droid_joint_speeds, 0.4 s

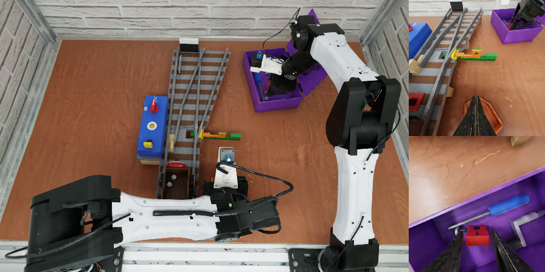R joints 5 143 128 -66 -20 -70, 511 -204 31, 11 35 -93, 97 -24 2, 50. L joints -78 112 69 -32 -54 -70, 210 -40 69, 81 1 -58, 1 -100 -1, 0. Camera -6 6 716, 44 0 -90, 1 -100 0

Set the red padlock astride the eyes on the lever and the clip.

[0.00, 0.00, -0.01, 0.01, -0.01, 0.00, 0.62, 0.00, 0.00, 0.00, 0.00, 0.00, 0.00, 1.00]
